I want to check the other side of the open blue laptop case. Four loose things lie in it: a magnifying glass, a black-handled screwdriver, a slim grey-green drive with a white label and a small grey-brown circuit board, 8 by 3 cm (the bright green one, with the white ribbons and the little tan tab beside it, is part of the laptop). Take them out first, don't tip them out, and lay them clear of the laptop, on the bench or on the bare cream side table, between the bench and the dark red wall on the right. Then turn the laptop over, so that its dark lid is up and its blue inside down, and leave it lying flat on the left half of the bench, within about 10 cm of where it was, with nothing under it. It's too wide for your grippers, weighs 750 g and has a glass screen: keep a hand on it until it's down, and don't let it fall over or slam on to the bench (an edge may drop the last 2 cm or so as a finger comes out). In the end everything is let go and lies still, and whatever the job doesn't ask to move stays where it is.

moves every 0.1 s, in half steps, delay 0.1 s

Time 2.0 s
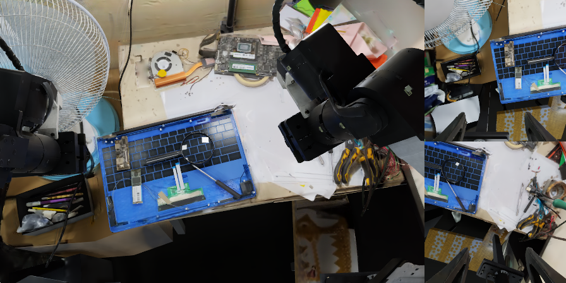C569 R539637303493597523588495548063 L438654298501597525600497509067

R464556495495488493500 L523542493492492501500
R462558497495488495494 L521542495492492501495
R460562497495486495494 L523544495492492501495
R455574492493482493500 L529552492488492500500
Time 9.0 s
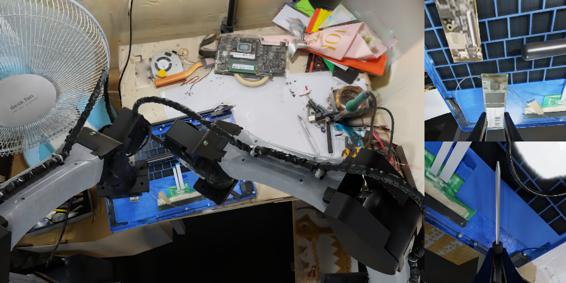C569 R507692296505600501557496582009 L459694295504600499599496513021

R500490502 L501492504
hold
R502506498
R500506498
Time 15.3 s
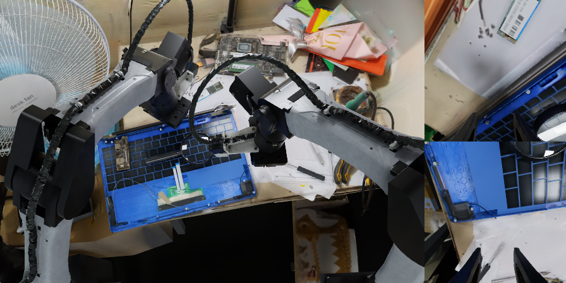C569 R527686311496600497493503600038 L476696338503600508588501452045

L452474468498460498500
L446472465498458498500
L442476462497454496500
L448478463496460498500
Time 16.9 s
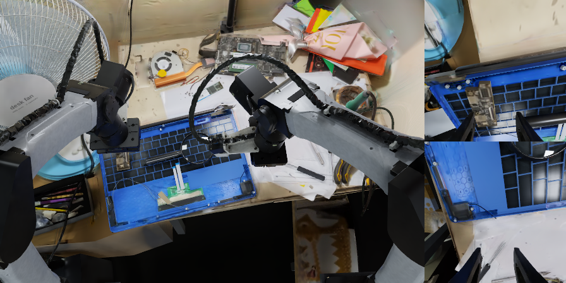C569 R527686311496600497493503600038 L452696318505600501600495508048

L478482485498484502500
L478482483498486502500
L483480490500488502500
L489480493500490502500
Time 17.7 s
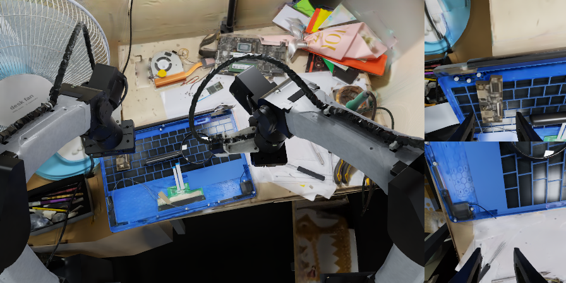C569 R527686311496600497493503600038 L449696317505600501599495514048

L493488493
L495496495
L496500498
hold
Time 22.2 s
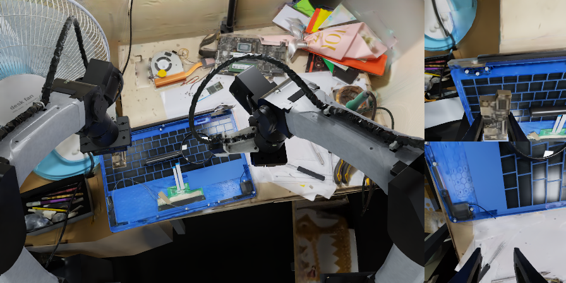C569 R527686311496600497493503600038 L449691319504600502599495516029

L521512555496546503490
L523520553491554505490
L522520551491558505490
L522518549491562505490
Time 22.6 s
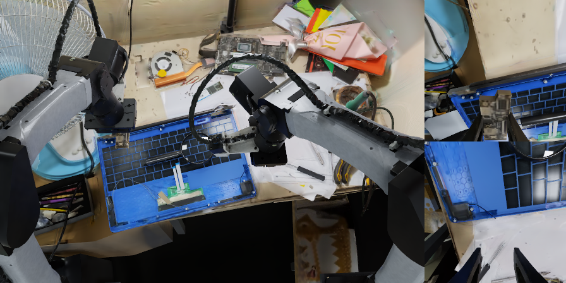C569 R527686311496600497493503600038 L451690329504600503600496499029

L524516549491564505490
L526518548489564507490
L526522546489564507490
L525524543489564507490
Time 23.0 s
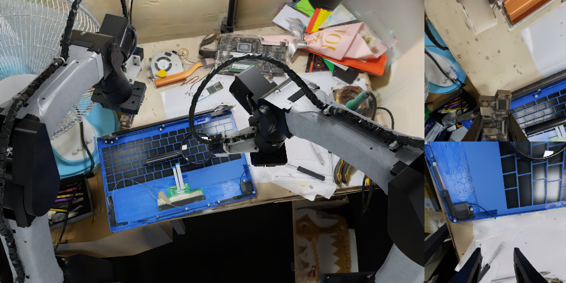C569 R527686311496600497493503600038 L454689341504600503596497473029

L523524541489564509490
L518532533489564509490
L515540522487564508490
L510556503487564508490
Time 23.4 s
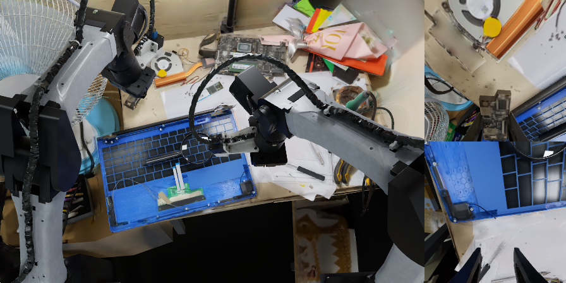C569 R527686311496600497493503600038 L458689352502600503583500444029

L507566495487562508490
L504572486489560509490
L503576488491558507490
L504578486493544505490
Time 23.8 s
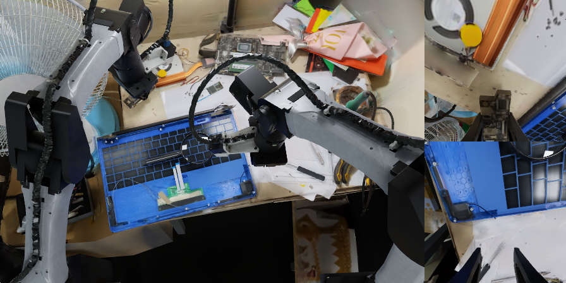C569 R527686311496600497493503600038 L458693352500600501568501427029

L502584484494532503490
L503570488494520503490
L507552495496514501490
L506540499498510502490
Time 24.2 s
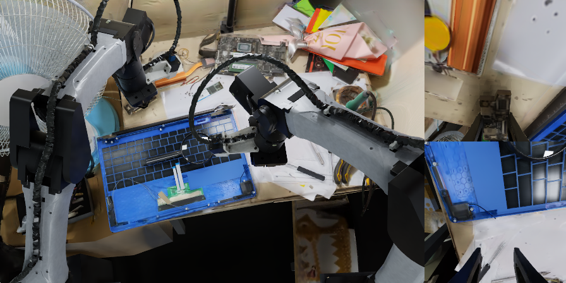C569 R527686311496600497493503600038 L457699350498600499558500419029

L507538495496508501490
L505538493494508501490
L505538489494506503490
L503534488494506503525
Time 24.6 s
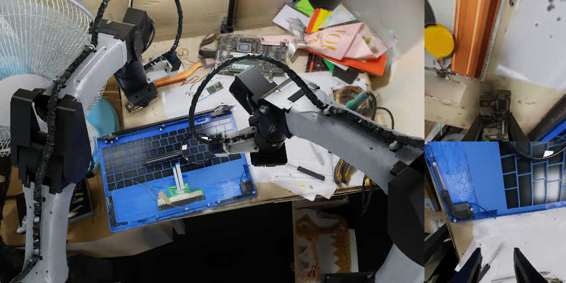C569 R527686311496600497493503600038 L457700351499600500557501418029

L503524490496504501525
L501490494496498499517
L498462502498492500500
R484502500 L500446502498478498500
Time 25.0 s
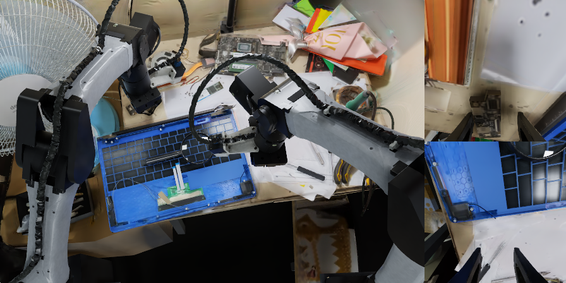C569 R527686311496600497493503600038 L459701349497600497554500416052

R469504502502498500500 L502430502500464498500
R441506505502494500500 L502436496500452498505
R421510504502492500500 L503448492498446498505
R437508502 L503458492500456498500
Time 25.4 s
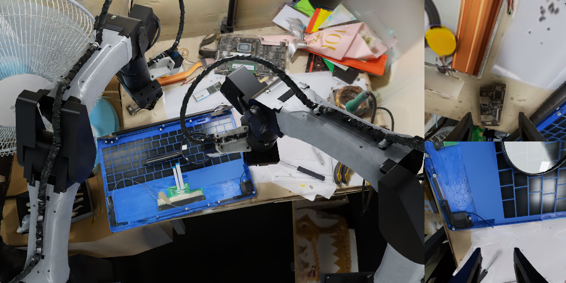C569 R521687312495600498490502600038 L459697350497600497565500424055

R442510499500496498500 L504458497502456498500
R439508500501496496500 L506460499502456496500
R439508502 L506460499502458496500
R434510498501494496500 L508458501504458497507
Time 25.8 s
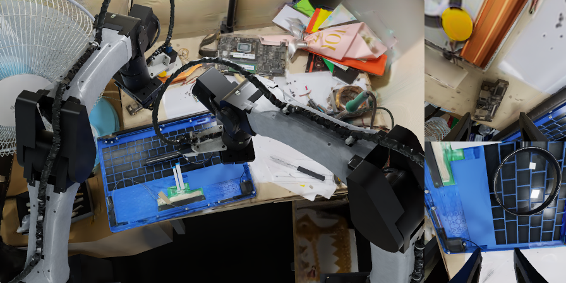C569 R509688314494600499486500599038 L459696349497600495578500438056

R436512496499494494500 L510458501504456497507
R444510499499496494500 L510458501504460497500
R440512498499496492500 L512458502504458497500
R442514495499496492500 L514458502504456497500
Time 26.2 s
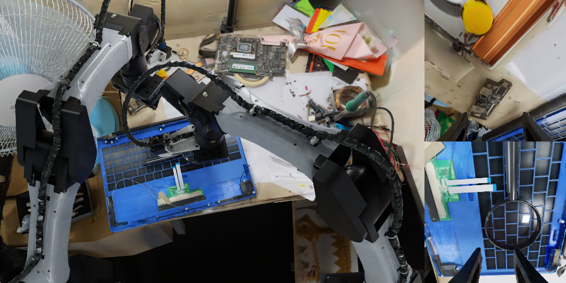C569 R496690315493600500481499598038 L459696349497600495588500452063

R446512495499496492500 L512460502504460497500
R457514492499496490500 L512460500504462497507
R469512492497498490500 L510462499504464497507
R474510495499498490500 L510462499504466497500
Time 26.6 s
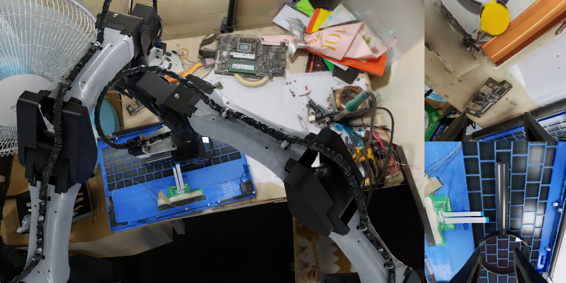C569 R485691316493600500478498598038 L460695349497600495594501467068

R483510492497500490500 L510464499504470497500
R489510491497500492500 L510464499504474497500
R497510490497500492500 L508462499504482497500
R501510490497500492500 L508464499504480497500
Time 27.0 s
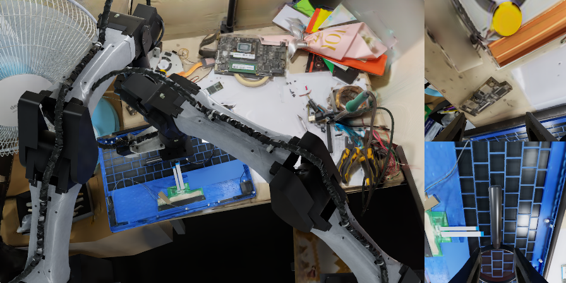C569 R480692316494600500477498597038 L461695349497600495598501479069

R497508492499500492500 L508464499504478497500
R491510493499498492500 L508464499504474497500
R489510493499498492500 L510464499504472497500
R495512491499498492500 L508464499504476497500
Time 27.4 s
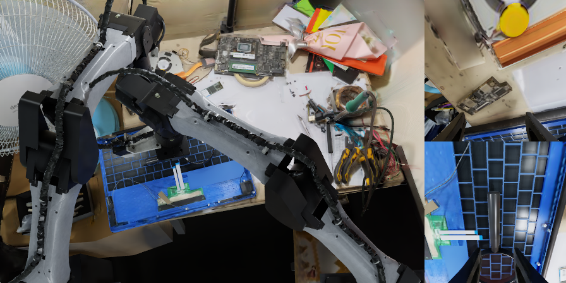C569 R478691317493600500476498597038 L461695349498600495599502486069

R505512489499500492500 L508464499504474497505
R511510489499500492500 L508464499504472497505
R509508491499502492500 L508464499504478497500
R509508491499502494500 L508464499504484497500
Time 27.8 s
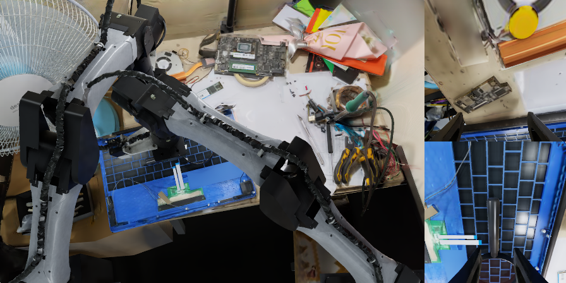C569 R477692316494600500475498597038 L462695348498600494600502496074

R509508493499500494500 L506464501504490497500
R507506495 L506464501504492497500
R507506495 L504464501504492497500
R504504497 L504464501504494497500
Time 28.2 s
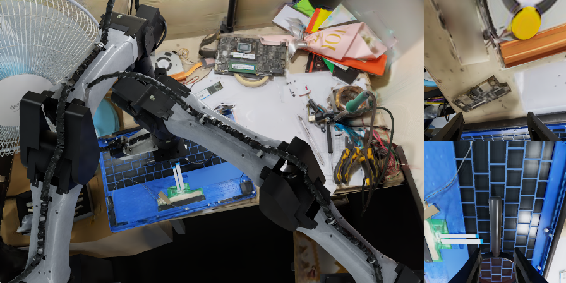C569 R477692316496600500475499597038 L462695348498600494600502499074

R504504499 L504464501504496499500
R502502498 L504466502504496499500
L503468504506498499500
L501478504
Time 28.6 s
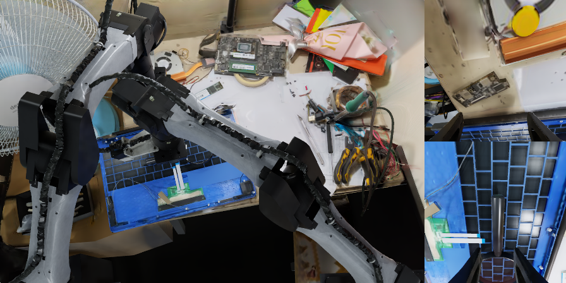C569 R478693315497600499475500597038 L463692348499600495600501502074

L500490502
R496498501
R496498501 L498510498
R496498501 L498510500
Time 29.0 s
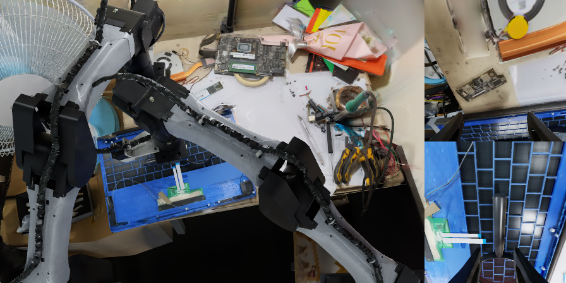C569 R478693315497600499475500597038 L463690349500600497600500502074

R496498501 L498510500
R498496502 L500508500
R496498501 L498508500
R498498502 L500508500
R498496502 L500508500
R498498502 L500508500
R499516504 L500508500
R501534506 L500508500
R501546504 L500508500
R499542506 L500508500
R495524509 L500508500
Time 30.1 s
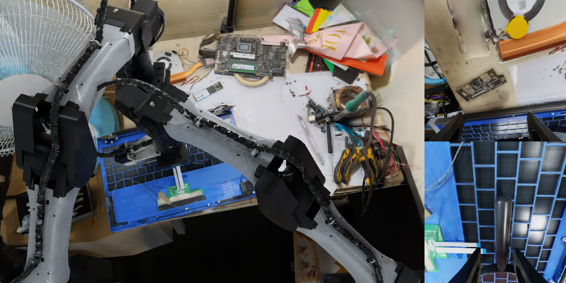C569 R479699315499600499475501597038 L463690349500600497600500502074

R497514510 L500508500
R499514506 L500506500
R499514506
R501514504
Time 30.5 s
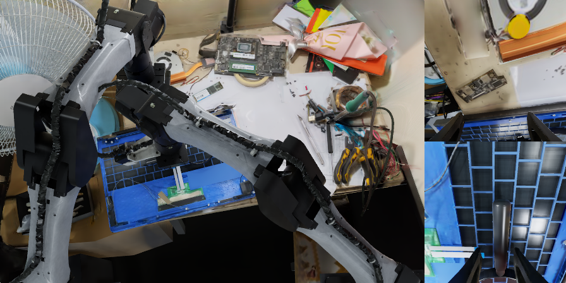C569 R478699315498600499475500597038 L463691349500600497600501502074

R501514504
R501514504
R501514504
R501514504500498500462
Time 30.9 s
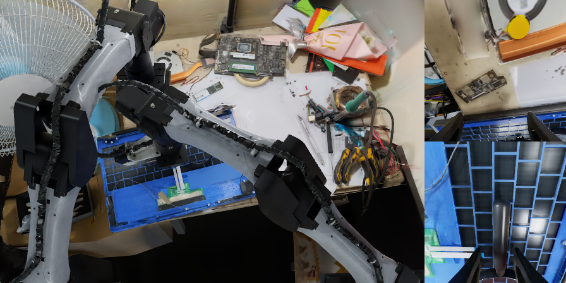C569 R478699315497600499475500597038 L463691349500600497600500502074

R501514504500498500462
R506514501498498498484
R506514501498498498488
R508496497498498498488
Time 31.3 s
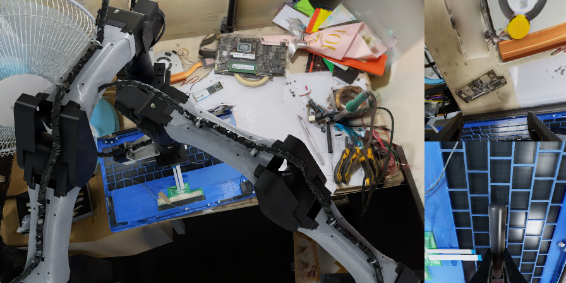C569 R477699316496600500475499597013 L463691349500600497600500502074

R508478497498498498488
R510458497
R508436497
R506438499
R506454497
R513478494497498496490
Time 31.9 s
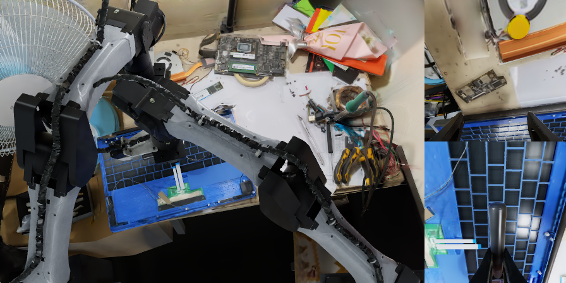C569 R476694316495600501475497597013 L463691349500600497600500502074

R515486492497498494490
R511486495
R508484497
R506486499
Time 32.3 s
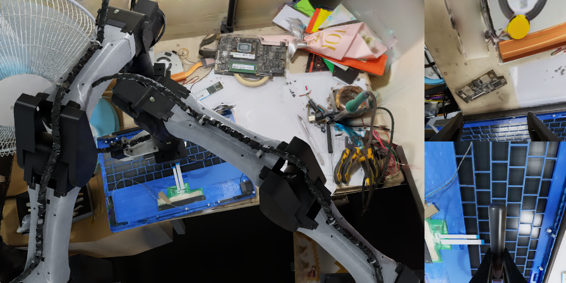C569 R478693316496600500475499597013 L463691349500600497600500502074

R504492499
R502494500
hold
hold
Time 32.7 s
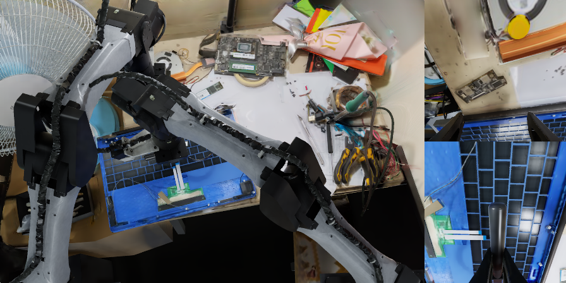C569 R478691315497600500474499597013 L463691349500600497600500502074

hold
hold
hold
hold
hold
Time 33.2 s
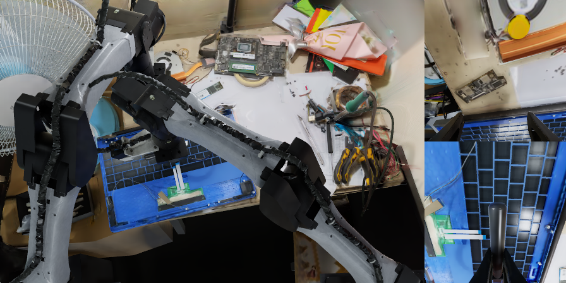C569 R478691315497600500474499597013 L463691349500600497600500502074

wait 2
R524498503500510502490
R548496506500518502490
R573486511499528504490 L507504495500494500500
R571454527508536513490 L515508490500488500500
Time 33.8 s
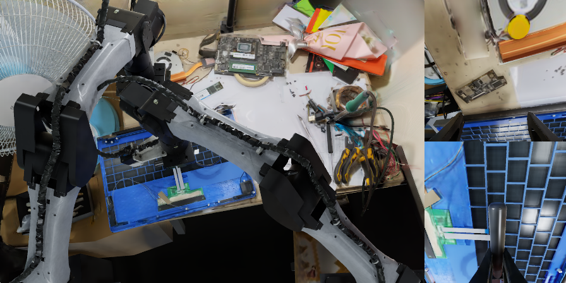C569 R485697313504600495477505597013 L463691349500600497600500502074

R558438534514538520490 L520508488500486500500
R556446533514540518490 L532506488502478498500
R558458532512540516490 L538504489504470499500
R559468526509536511490 L538506487504468499500
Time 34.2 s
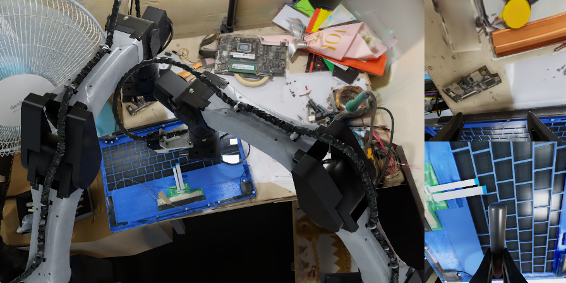C569 R498693317501600497495503600013 L466694345499600494600502508074

R564468532509538511490 L535506490506470499500
R566466539509540511490 L529510496506472497500
R560466538509538511490 L522508501508474497500
R559468544509538511490 L515508506508480497500
